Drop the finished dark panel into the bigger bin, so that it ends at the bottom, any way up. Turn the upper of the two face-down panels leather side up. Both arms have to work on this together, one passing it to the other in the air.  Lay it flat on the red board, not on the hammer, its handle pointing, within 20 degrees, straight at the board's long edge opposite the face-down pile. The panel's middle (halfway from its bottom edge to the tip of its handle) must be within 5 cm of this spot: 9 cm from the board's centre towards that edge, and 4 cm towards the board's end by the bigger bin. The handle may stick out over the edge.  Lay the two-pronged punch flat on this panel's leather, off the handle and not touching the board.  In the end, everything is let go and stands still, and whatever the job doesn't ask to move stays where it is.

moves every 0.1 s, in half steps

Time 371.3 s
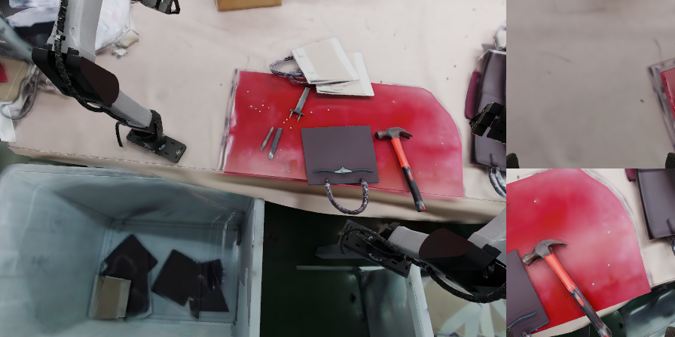C573 R632638313521586546591500458093 L440642409521588542590500457093

R484512492497496501500
R470524484493494502500
R436546466488486504488
R411558453484480502488
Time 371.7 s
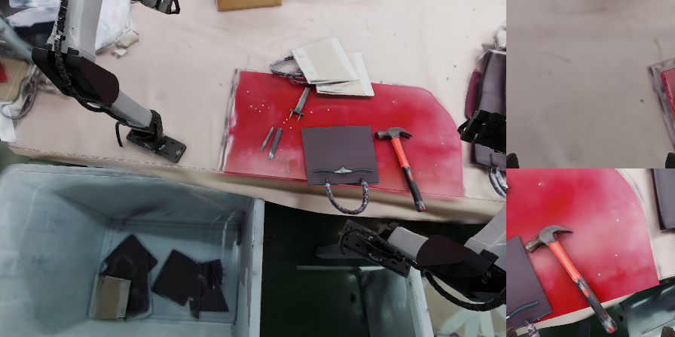C573 R626644311517589542593500463086 L440642409521588542590500457093

R394568442480478503485
R392572436478478502491
R396576436477480504486
R401580434475484503490
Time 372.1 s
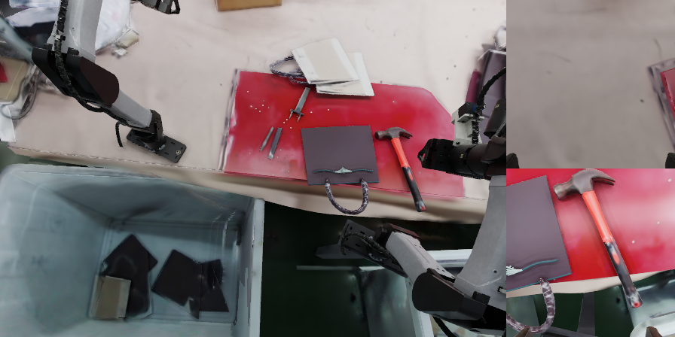C573 R606656302507594534598499481068 L440642409521588542590500457093

R403580435475486503486
R403580435475488503491
R412576438477492504488
R419570443478498502492
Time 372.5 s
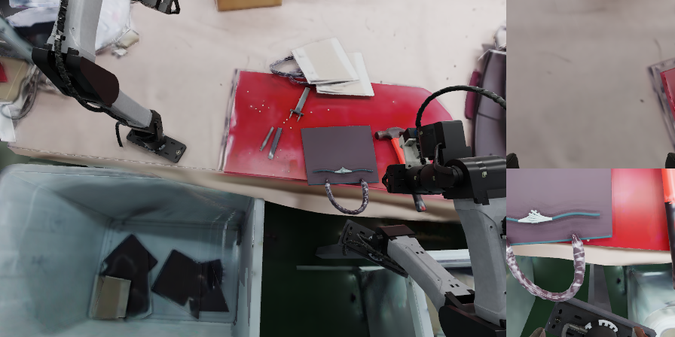C573 R588670292500598521600500500052 L440642409521588542590500457093

R446550457485506501493
R466534472489510500500
R492516488496516499500
R501506496501514498500
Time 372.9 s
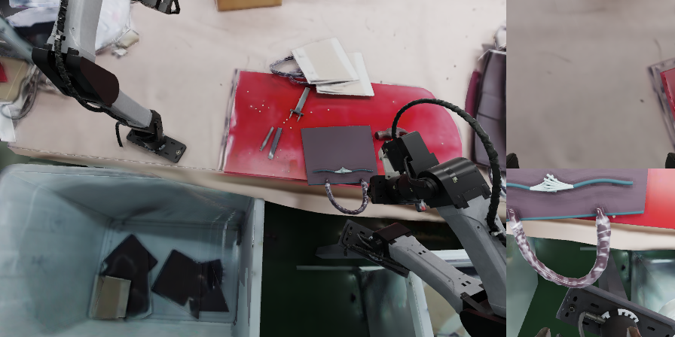C573 R582675287499599514600501500048 L440642409521588542590500457093

R504500500501510498500
R506500502501506496500
R506500500
R506500500
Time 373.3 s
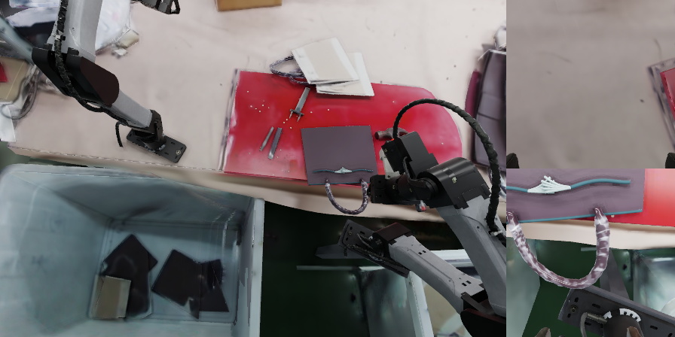C573 R582675287500599515600500497048 L440642409521588542590500457093

R504500500
hold
hold
hold
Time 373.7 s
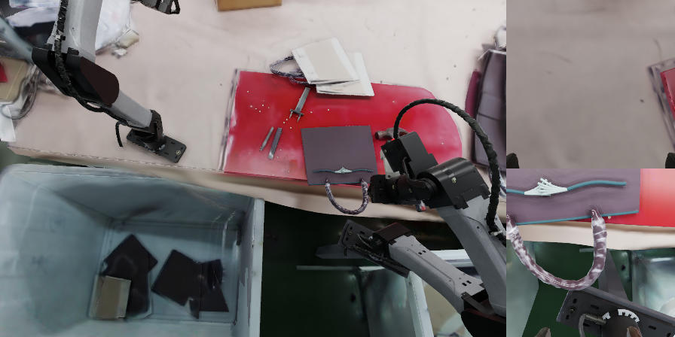C573 R582675287501599515600499497048 L440642409521588542590500457093

hold
R504516501
R506532507
R509556514
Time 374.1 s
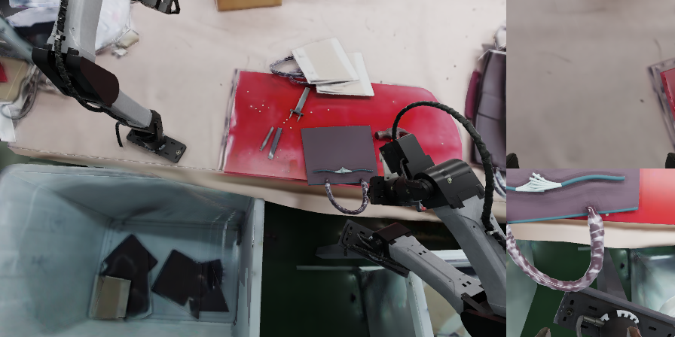C573 R583679287503599513600498496048 L440642409521588542590500457093

R510570523
R506564528505496504500
R502564533509492505500
R499558536510492506500
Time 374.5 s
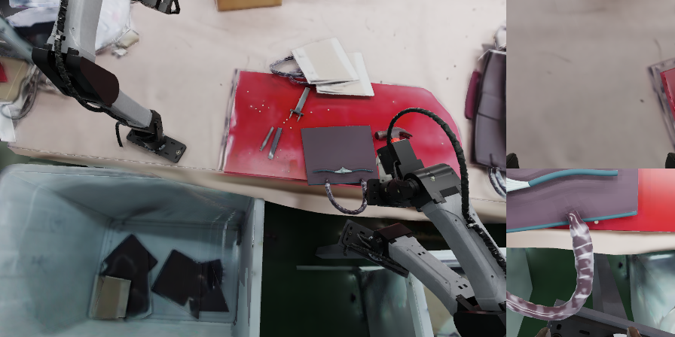C573 R586691288504599511600496494048 L440642409521588542590500457093

R498558533508492507500
R493536529508492507500
R491530529508492507500
R488526525508492507500
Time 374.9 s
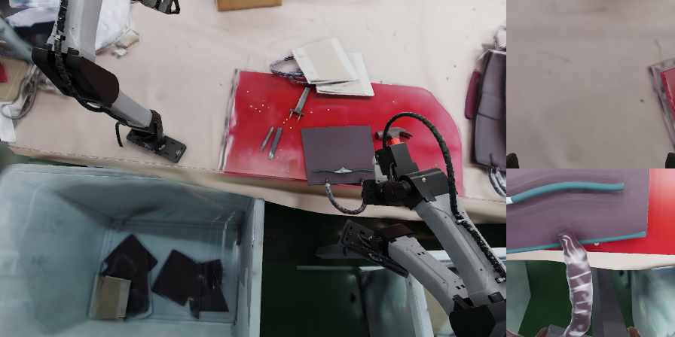C573 R587698291503599514600498495048 L440642409521588542590500457093

R490530520504494506500
R491526518504496506500
R493522517504496506500
R494520515504496506500
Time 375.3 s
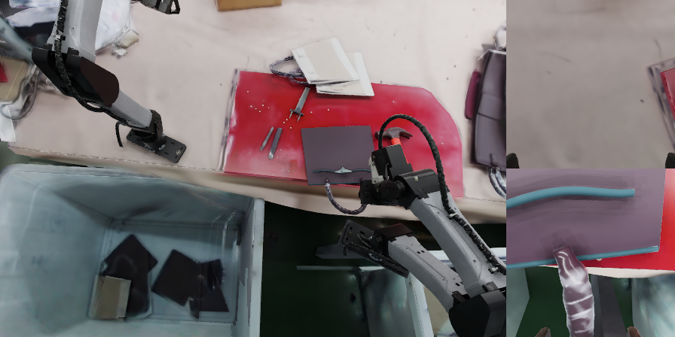C573 R587703292503599514600497495048 L440642409521588542590500457093

R493510512504496506500
R491510512502496505500
R491512512502496505500
R493518508
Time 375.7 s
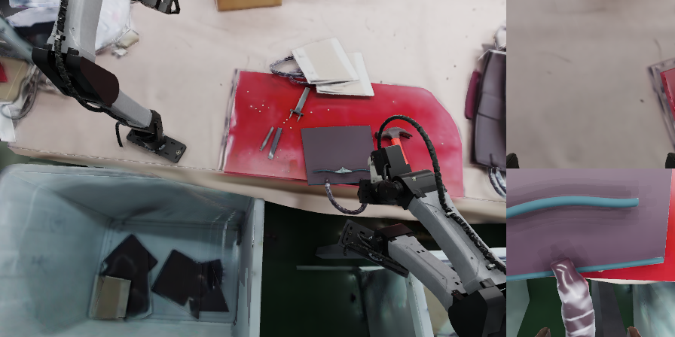C573 R587705293503599515600498496048 L440642409521588542590500457093

R493514506
R493506508
R493500508
R493500506
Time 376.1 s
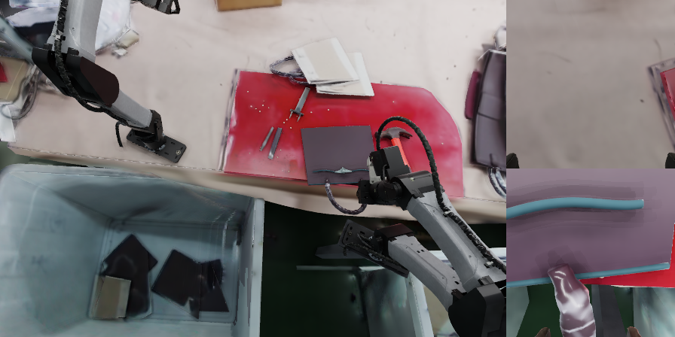C573 R586706293503599515600498496048 L440642409521588542590500457093

R494500504
R494500504
R494500504
R495500502
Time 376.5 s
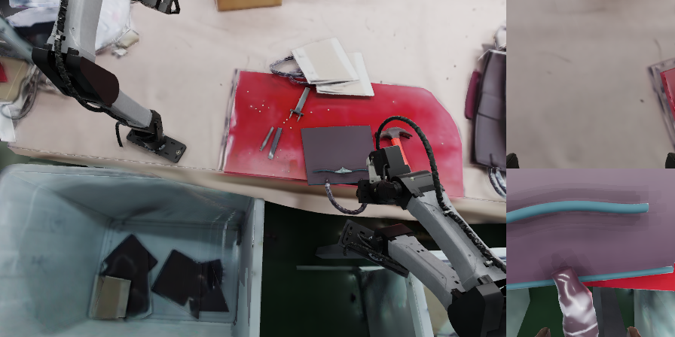C573 R586706293501599515600499497048 L440642409521588542590500457093

hold
hold
hold
hold
hold
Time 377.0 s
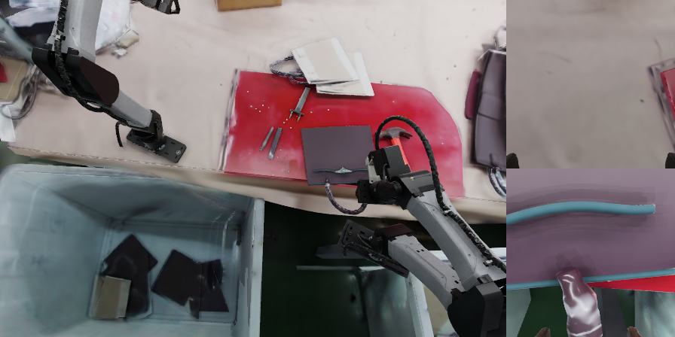C573 R586706293501599515600500497048 L440642409521588542590500457093

R497498501501500498489
R496498500501500498489
R497498501500502500460
R497498501500502500463
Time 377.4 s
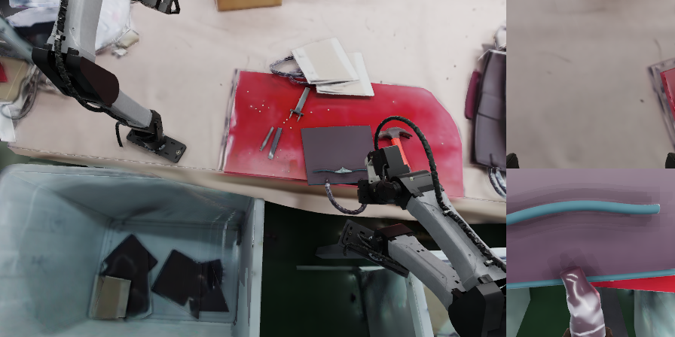C573 R585706293500599515600500498017 L440642409521588542590500457093

R499498502500502500483
R497498501500502500486
R499498502500502500486
R499498502500502500486
R497482501502502501490
R493466502504502500490
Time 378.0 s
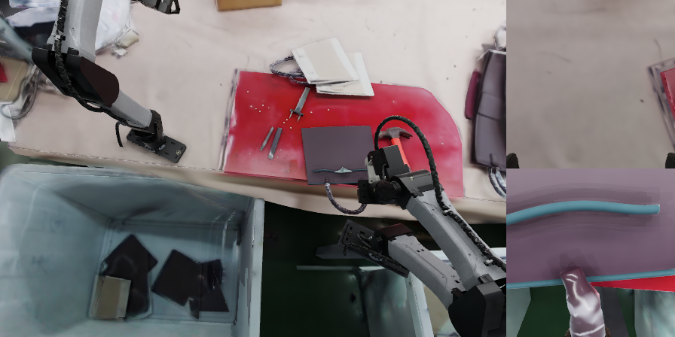C573 R585706293501599515600500498016 L440642409521588542590500457093

R489430502511502500490
R484398507517502500490
R476382501520500499490
R469384492518498498490
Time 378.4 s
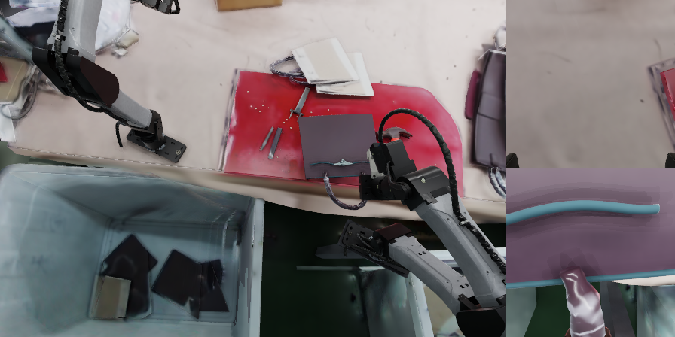C573 R580691295498597523600502501016 L440642409521588542590500457093

R445416470512490496490
R429438457508486497490
R403466445508480497490
R388478446507480498490
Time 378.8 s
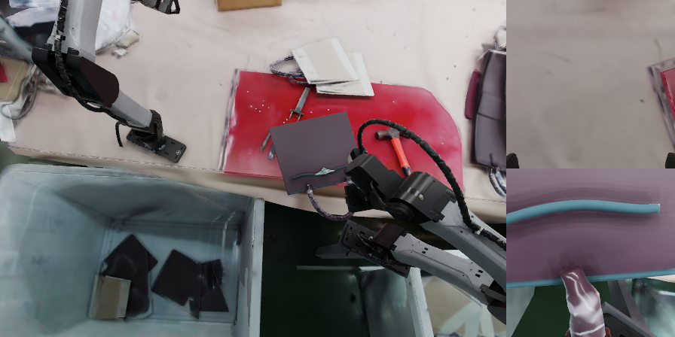C573 R564682286493596525598501521016 L440642409521588542590500457093

R373486451510480502490
R365488456513482505490
R356486463515480510490 L517508500499502502500
R345480463517476517490 L536518501497506501500
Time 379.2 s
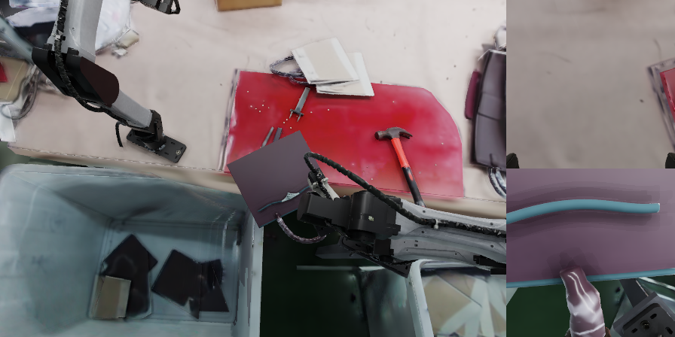C573 R544684275493597523591497541015 L442642408521588542590499456093

R338484465516472519490 L573538505497512503491
R335490462514468518490 L600554509494514504491
R333496461514466518490 L617564513493516506489
R332500458512464518490 L621564519496514505494
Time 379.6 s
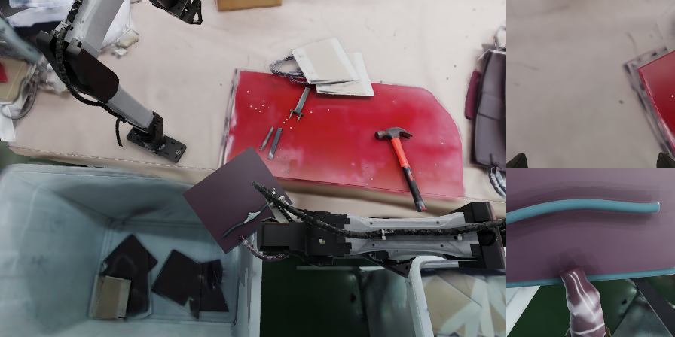C573 R520686265486596523583499556015 L459651407524591535583499444081

R332504458513460516490 L621564521498512506490
R331508456513456516490 L621562521498510506493
R331512454513454516490 L623562520498512506490
R333516450513452516490 L623560520499512504493
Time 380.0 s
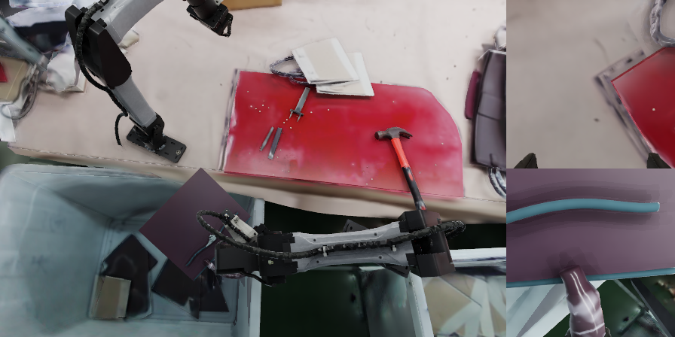C573 R495691256479595521569500572015 L479663408523594527576500435069

R333520448511452515490 L627552521501514503490
R334524446509450514490 L629544522504514501493
R337526445509450514490 L631546521502516501490
R337528443508450514490 L630550518499516502493
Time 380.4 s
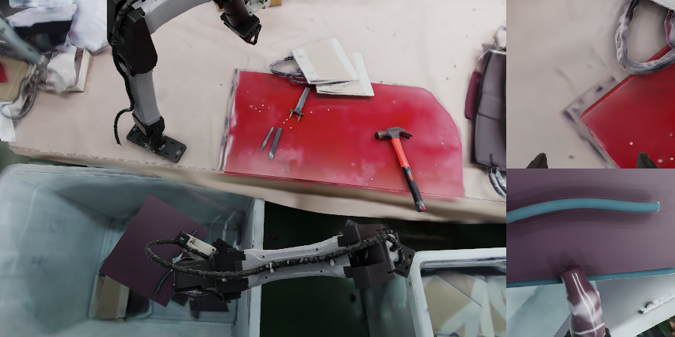C573 R470698247471594518551500586015 L500673410523595522569500427056

R348526443506450511490 L621550515499516502491
R358524445506452511490 L612550511499516504494
R400516459506462507490 L581536506499512504495
R436510471506470502490 L557524503499508504500
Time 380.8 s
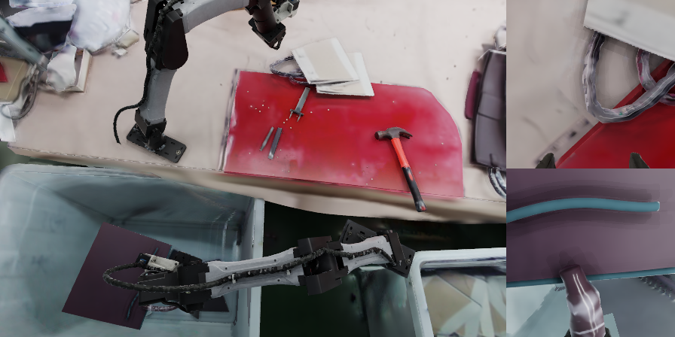C573 R448704239462592512533501594015 L518681412525595520563500422048

R475500486505480498490 L523512496497504503500
R491494495504488500490 L504504495
R499494497504492500490 L497504492
R496494499504494501490 L497504492
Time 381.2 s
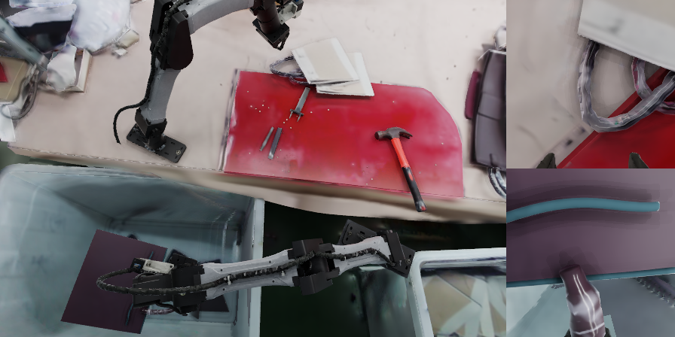C573 R447704238464592511528500596015 L520681413525595520562500422047

R494492498503494503490 L498504493
R493492497503496503490 L498504493
R492492499503496503540 L498504495
R492492499500498504540 L500504496
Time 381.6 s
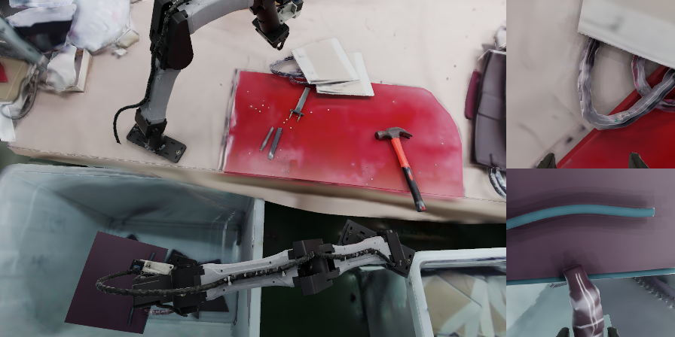C573 R446703238463592511527499596039 L519681412524595519562500422047

R493496502501498503531 L501506496
R499502504 L501504498
R503504503
R503504503
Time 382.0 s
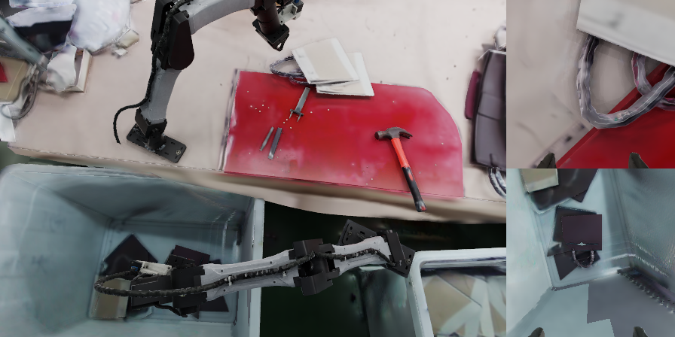C573 R445702237461592511526500597055 L519682412523595519562500421047

R505508504
R503506503
R503506503
R503506503
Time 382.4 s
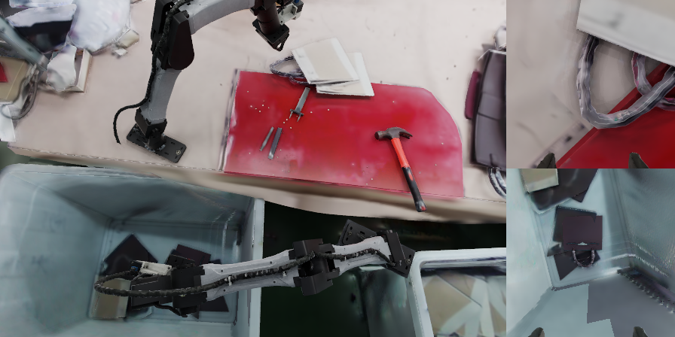C573 R445702237461592511526500597055 L519682412523595519562500421047

R503506503
R504506501
R504506501
R502504501
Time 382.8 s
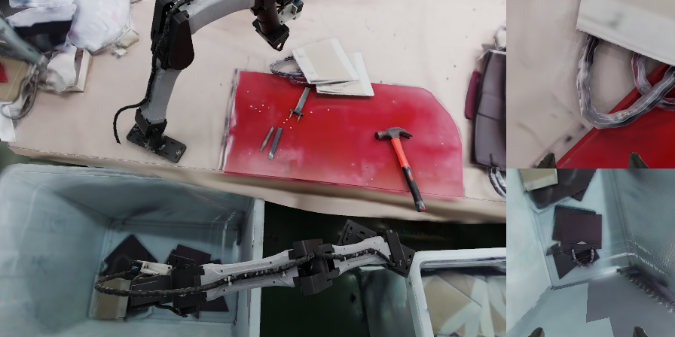C573 R446703238462592511526499597055 L519682412523595519562500421047

hold
hold
hold
hold
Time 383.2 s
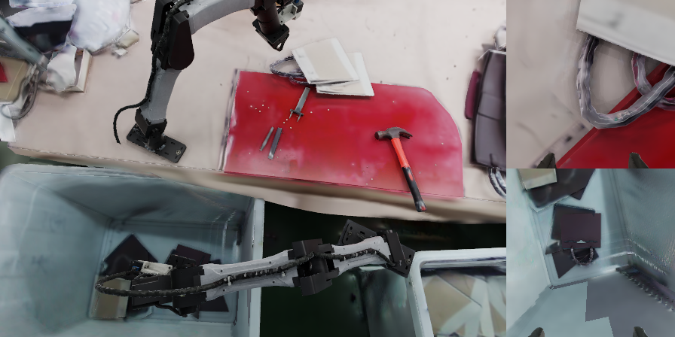C573 R446703238462592511526499597055 L519682412523595519562500421047

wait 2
L502516505
L505530510499500502500
L508558518498498506500
L510582525495498507500
L510584525495498509500
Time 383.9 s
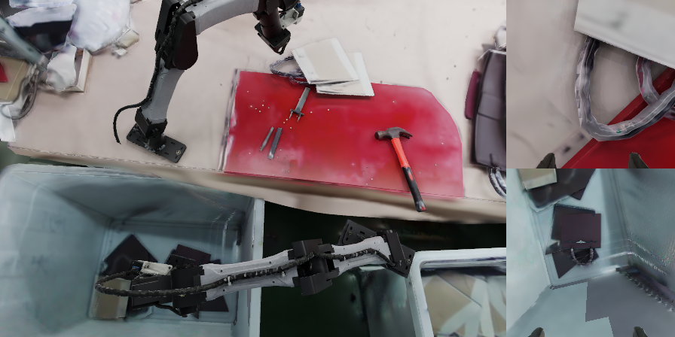C573 R446703238462592511526499597055 L521689413521596517561501421047

L510586525495498507500
L507576526
L508566529499496502500
L503548525
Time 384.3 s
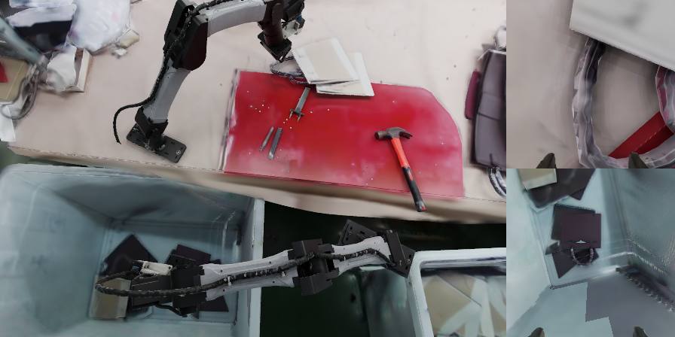C573 R446703238462592511526499597055 L522700415518597515561501421047

L504544523
L505538519
L505534519
L502536516
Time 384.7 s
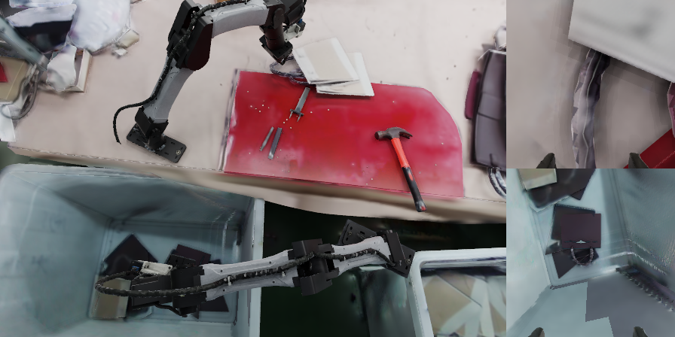C573 R446703238462592511526499597055 L524704417519597516562501421047

L499538514
L495538513
L495536513
L496536511
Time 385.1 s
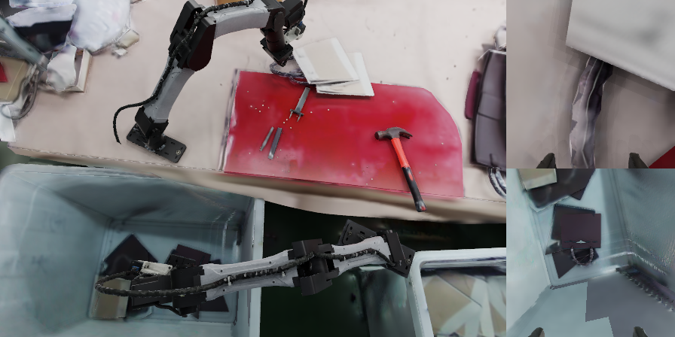C573 R446703238462592511526499597055 L524707417519597516562501421047

L496536511
L494530510
L491526507
L491520507
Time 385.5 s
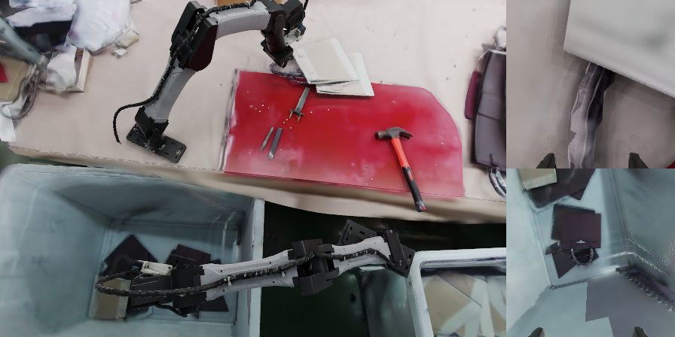C573 R446703238462592511526499597055 L525709418519597516562501421047

L491518507
L491516507
L491516507
L491514507
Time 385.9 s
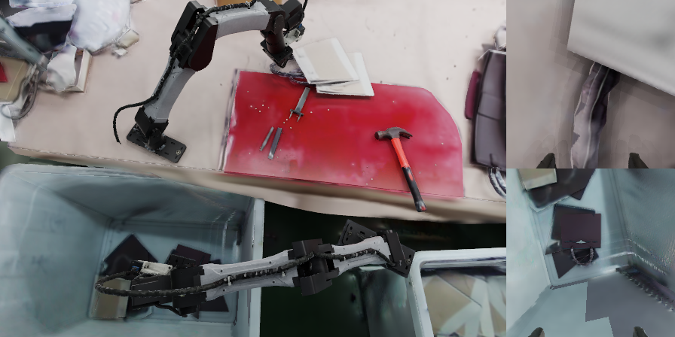C573 R446703238462592511526499597055 L524710418519597516562501422047

L494512504
L497506501
hold
hold
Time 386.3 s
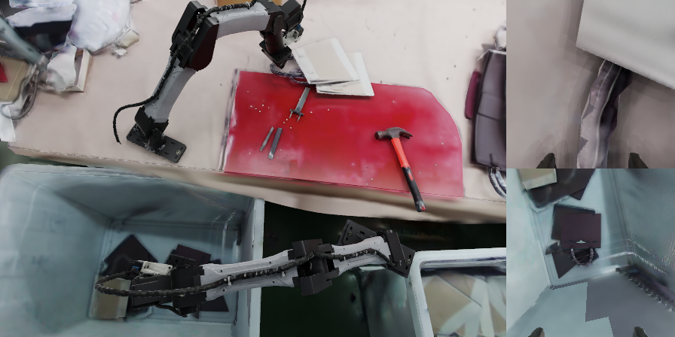C573 R446703238462592511526499597055 L524712419518597515563501422047

hold
L501498498500500500460
L501498498500500500460
L501498498500500500474
